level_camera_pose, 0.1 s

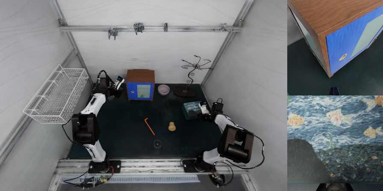R 453 816 467, -8 84 54, 99 0 16, 24. L -157 674 614, 53 56 64, 77 0 -63, 0. Camera 883, 1 77 64, 100 -1 0
R613704367492584554599500516024 L461669404553556564577500437000

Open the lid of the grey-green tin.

R613703367490583554599500517018
